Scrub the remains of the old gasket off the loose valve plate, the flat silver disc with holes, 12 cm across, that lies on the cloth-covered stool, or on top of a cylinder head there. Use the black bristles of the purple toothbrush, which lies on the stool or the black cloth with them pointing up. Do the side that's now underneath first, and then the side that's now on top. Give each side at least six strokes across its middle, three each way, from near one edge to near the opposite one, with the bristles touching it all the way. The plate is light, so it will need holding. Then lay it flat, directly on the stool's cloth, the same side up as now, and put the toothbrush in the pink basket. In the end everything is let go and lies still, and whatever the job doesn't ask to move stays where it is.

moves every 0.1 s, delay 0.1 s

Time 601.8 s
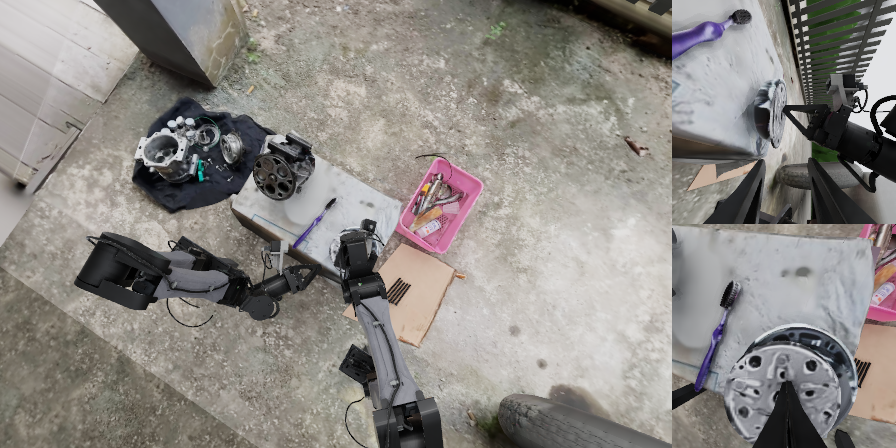C580 R516703268499589545595515472000 L490695254586529542532405499044

R491507493496498501500 L502509502
R489507492496498502500 L503509503
R489507492496498502500 L502511503
R486507491496497503500 L501509503
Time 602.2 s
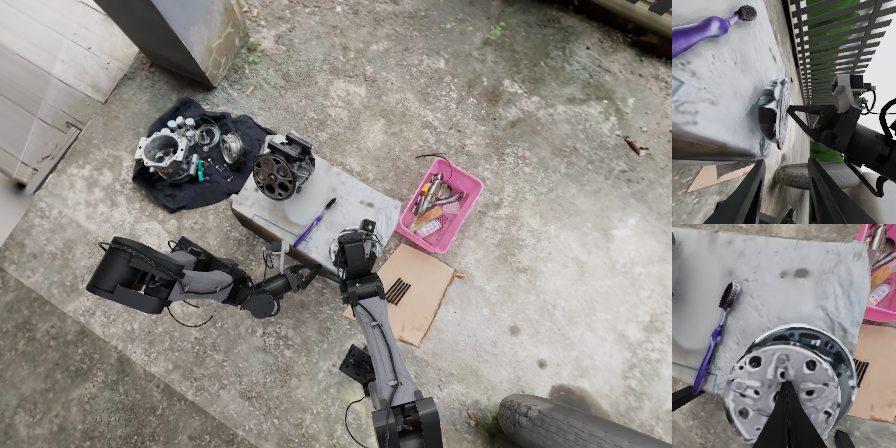C580 R515703268501589546595514471000 L490697254586528542530405500044

R484506490495497503500 L501505502
R483506490495497503500 L501505502
R483506489495497504500 L500506502
R484507489495497504500 L500507503502502502500
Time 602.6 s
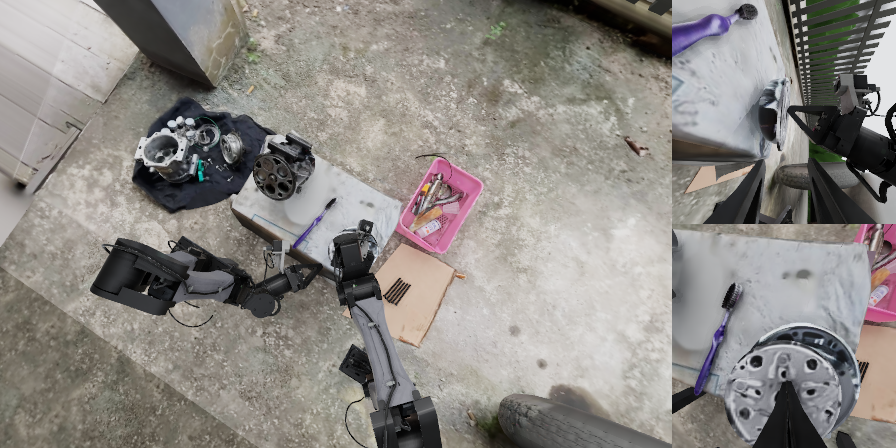C580 R514703268503588547595513470000 L491698254587527542529404501044

R486507489494496504500 L500506502502502502500
R487507489494496504500 L500504501
R487507490494496505500
R488507489494496505500
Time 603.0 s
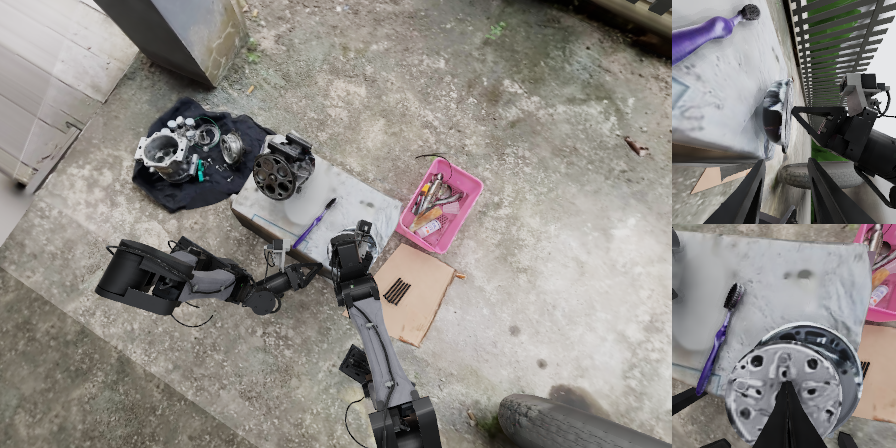C580 R513703268503588547594513470000 L491699255587528541531405499044

R488507490494496505500
R488507490494496504500
R488507490494496504500
R488507490494496504500
R489507490494496504500
R489507490494496504500
R489507490494496504500
R489507490494496504500
R489507490494496504500
R489507491494496504500
R489507491494496504500
R489507491494496504500
R489507491494496504500
R489506491494496504500
R490506491494496504500
R487506491494496504500
R484506491495496504500
R483504491495496504500
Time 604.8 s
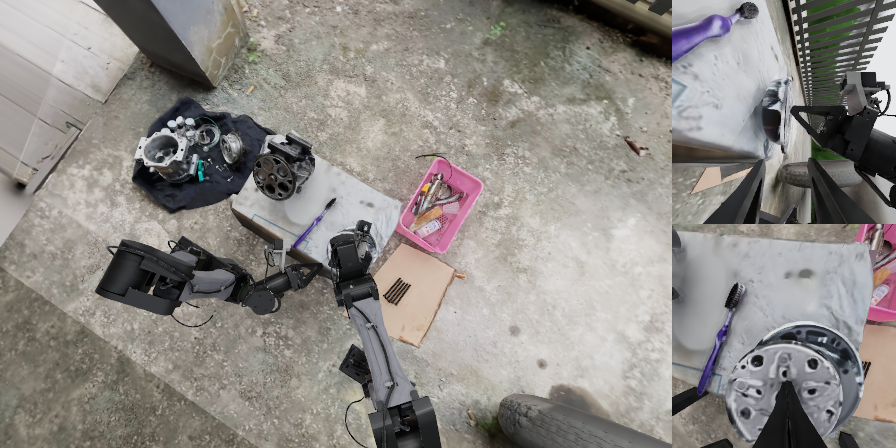C580 R512703268502588547594514470000 L491699255587528541531405499044

R485503491494496504500
R488501491494496504500
R491498491494497503500
R494493492494497503500
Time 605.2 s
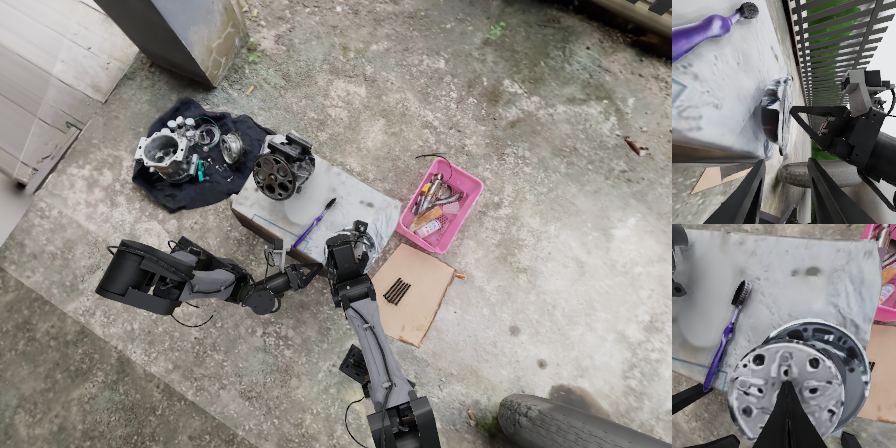C580 R510702267501588547595515471000 L491699255587528541531405499044

R496487492495497503500
R506474491498502498500
R515460490502507494500
R526450487506511490540
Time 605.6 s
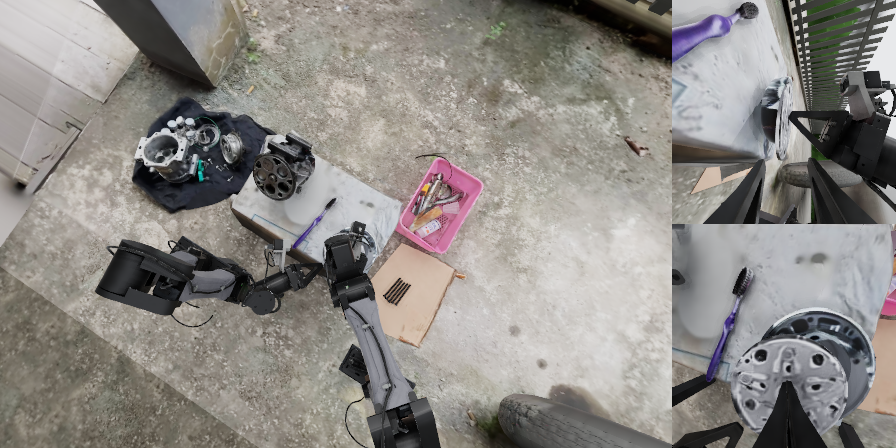C580 R509703263499592540595513471000 L491699255587528541531405499044

R535440488511515488540
R541441490514516487524
R541448490513515487500
R538457490511514488500
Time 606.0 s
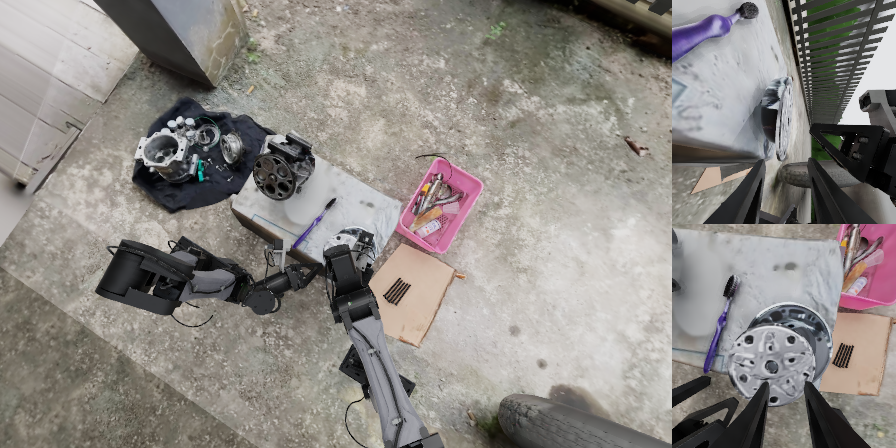C580 R515693258510589544593508464039 L491699255587528541531405499044

R531468493509511490500
R529473492508510491500
R527475492508509491500
R527476491508509491500
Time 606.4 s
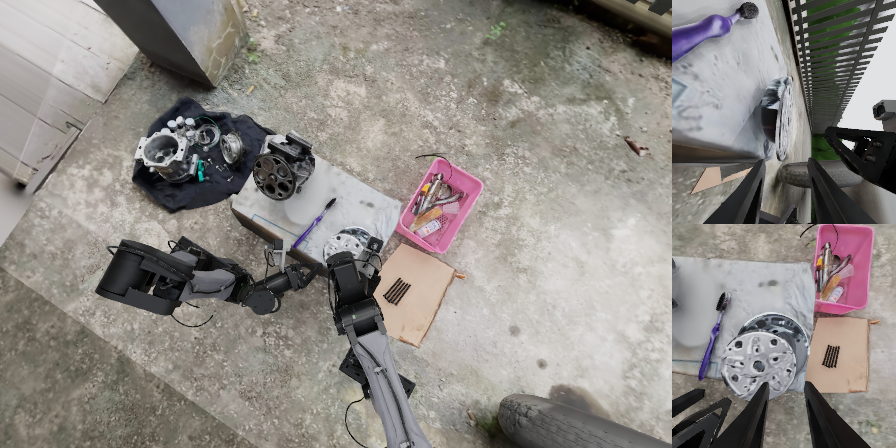C580 R520688255519586547590503457039 L491699255587528541531405499044

R525476492508508492500
R524477493507507493500
R523477494507507493500
R522477494507507493500
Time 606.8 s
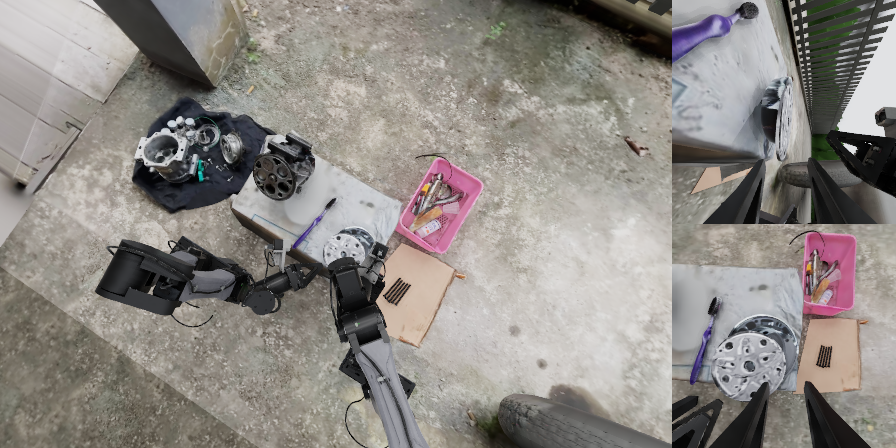C580 R523686253523585548589501454039 L491699255587528541531405499044

R523478494507507493500
R522479494507507494500
R519480496506506494500
R517481498506505495500
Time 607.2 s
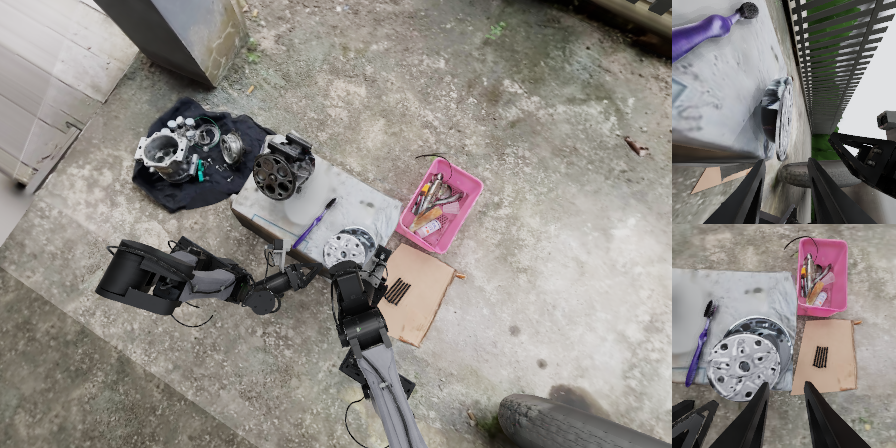C580 R525685252526584548588500452039 L491699255587528541531405499044

R516481499506505495500
R516481499506505495500
R515481499506505496500
R513483500505504496500
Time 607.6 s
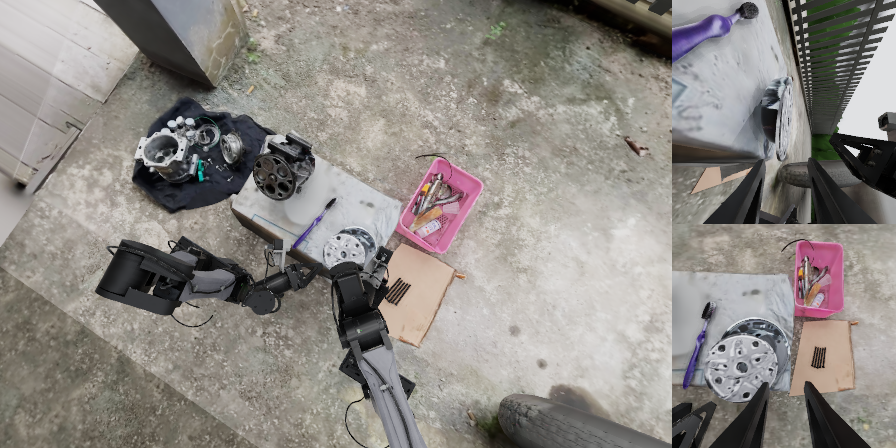C580 R526683251529582549587499451039 L491699255587528541531405499044

R509488501504503497500
R506493502502502498500
R503495502
R501496502
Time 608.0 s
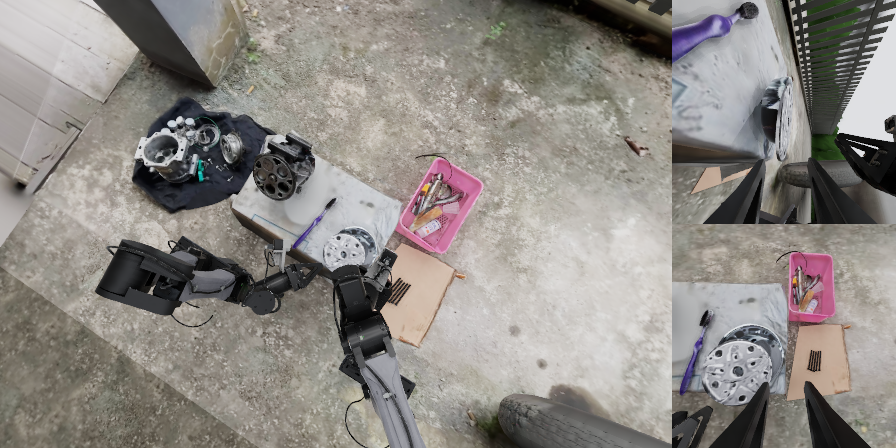C580 R528681251532580550586497449039 L491699255587528541531405499044

R500496502
R499496503
R498496503
R498497502
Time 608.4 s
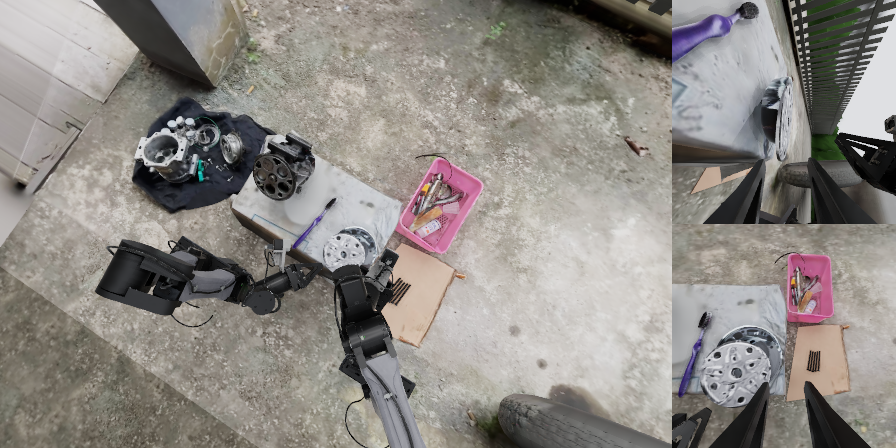C580 R529681251533580551586497449039 L491699255587528541531405499044

R498499501
hold
hold
L501505501501500498500
L502509502502500496500
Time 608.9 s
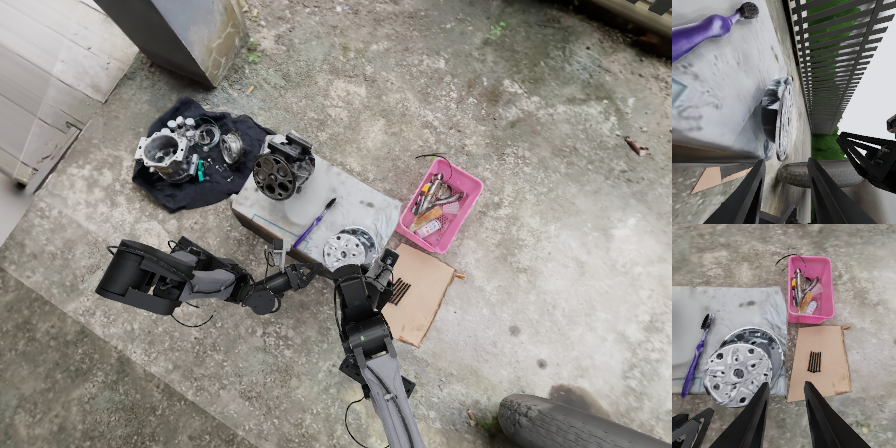C580 R529680251532580551586498449039 L491700255587528541531405499044

L508508504502500496500
L515496505501500493500
L523486505500501492500
L528485502500502492500
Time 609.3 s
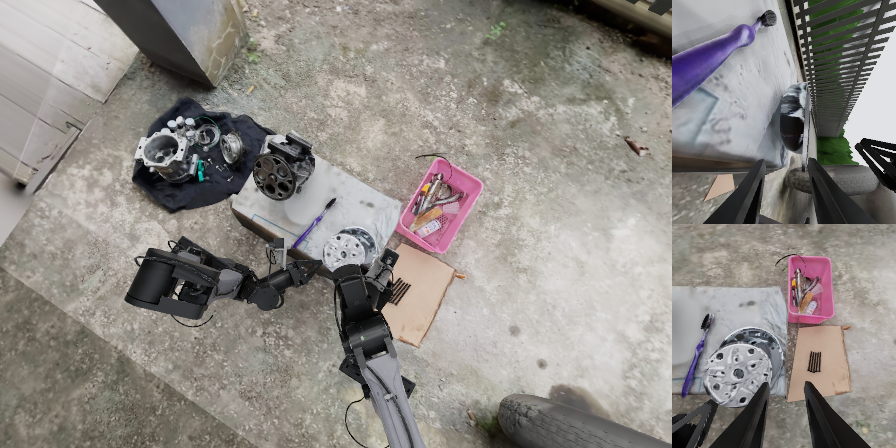C580 R529680251532580551586498449039 L491706259585529544533406497044

L529486499500504493500
L527488498500505495500
L521488496500505496500
L516488493500505496500
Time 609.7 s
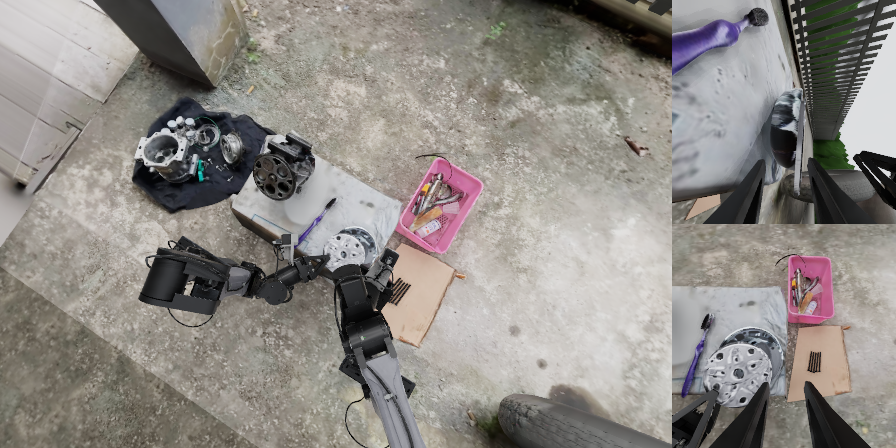C580 R529680251532580551586498449039 L497705261585526545530405498044

L511489491500506497490
L510488491500505497490
L509486491500505497484
L509484491501504497489
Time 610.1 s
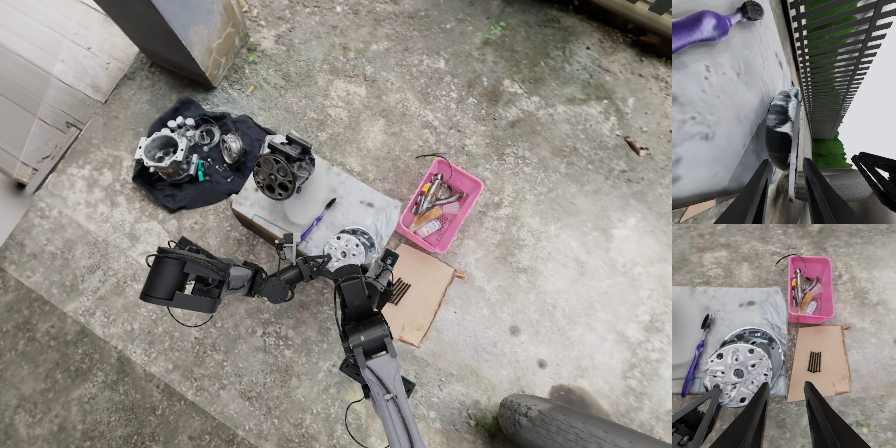C580 R529680251532580551586498449039 L497705261586527544530405498033

L509482491501504497485
L509479491500504497490
L508479491500504497487
L508480490501504497492
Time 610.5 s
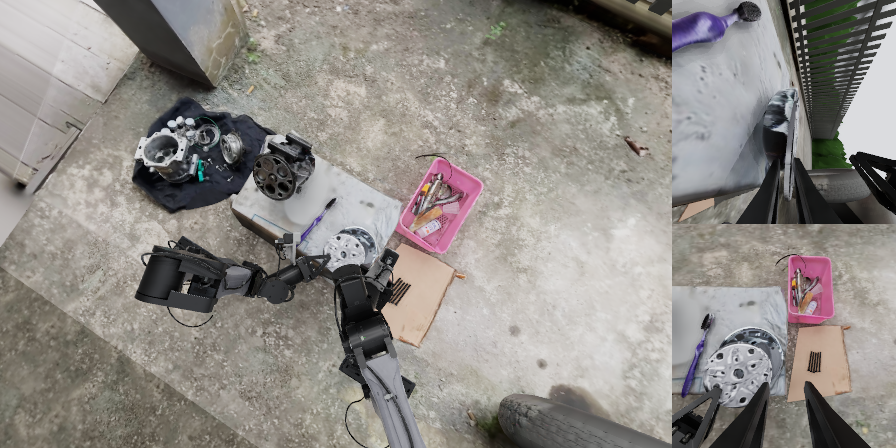C580 R529680251532580551586498449039 L497703261586527545530405498010

L508477490500504497491
L506479491501504499493
L503470502501505499494
L502461511500507497495
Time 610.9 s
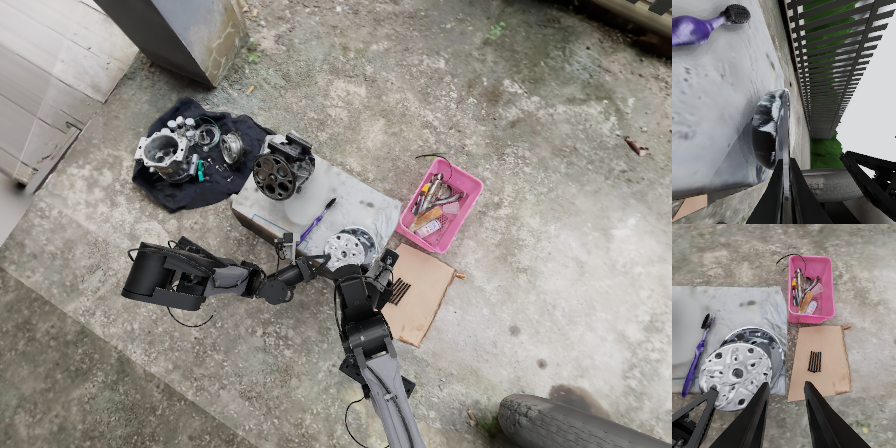C580 R529680251532580551586498449039 L498699261586526544530405498007

L501454518499508496495
L499455519500509496495
L500458514500512498495
L500460510501514498495
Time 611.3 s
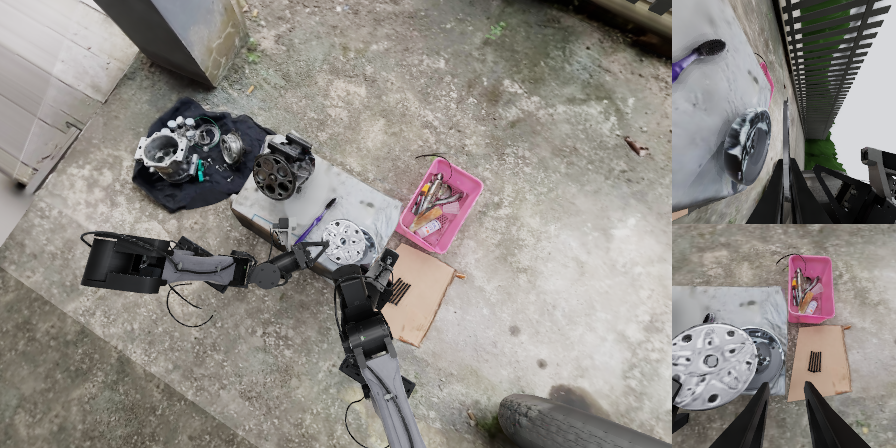C580 R529680251532580551586498449039 L497687270587523544525403501007

L501457508501515497495
L503453505501516496495
L505448503500517495495
L504441503500518492495
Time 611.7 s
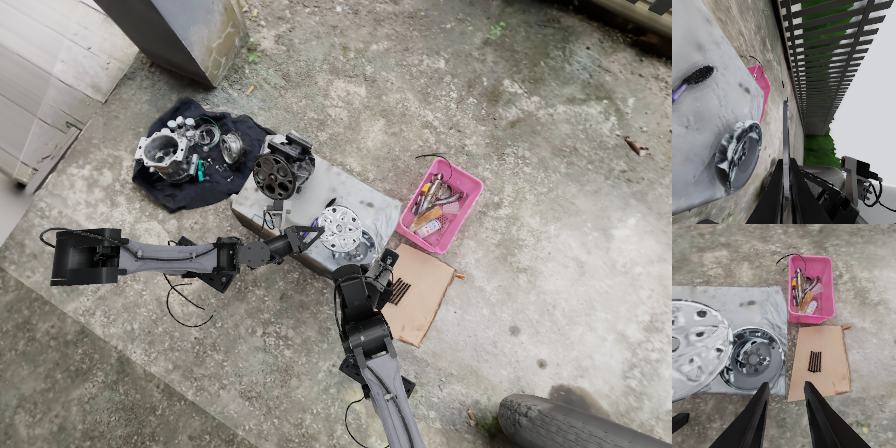C580 R529680251532580551586498449039 L494677279589524538525403501007

L501439503500518491495
L498439502501519491495
R488503506502501499500 L493441501501520491495
R476505512505502497500 L488441501501520490495
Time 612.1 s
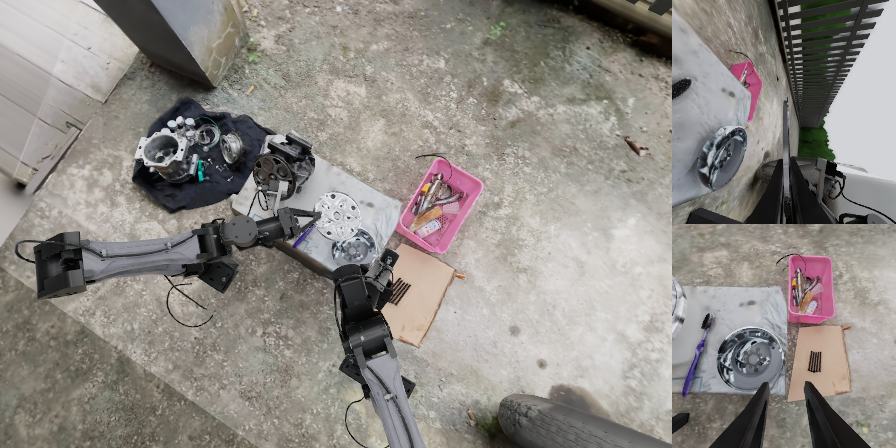C580 R528680251532580551586498449039 L491665286593522530522402504007

R470506517506503496500 L487445499502520489495
R469507523509506494500 L484447498502520489495
R471504527511509494500 L481448498503521488495
R475502526512509494500 L481449496504520488495
